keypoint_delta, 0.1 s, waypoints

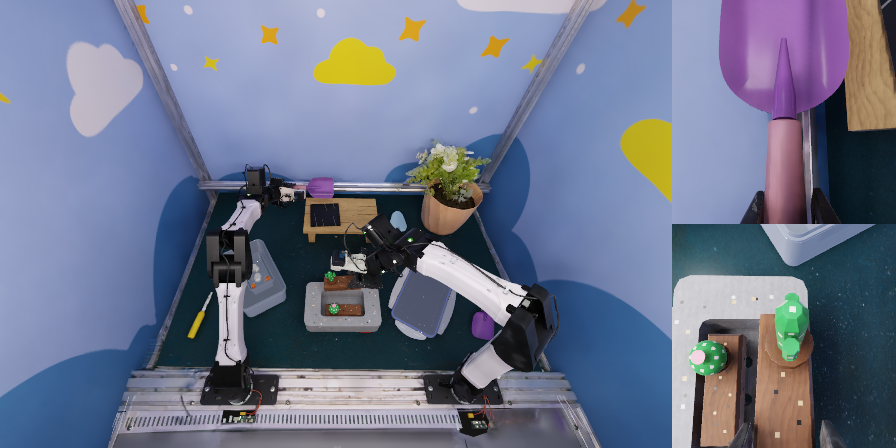R 60 697 366, -55 84 4, 0 -4 100, 34. L -147 739 773, 58 41 70, -1 86 -50, 23. Camera 880, 2 78 63, 100 -2 0

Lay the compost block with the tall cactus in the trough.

R503507490497495493496500483 L500500500501490506501509495
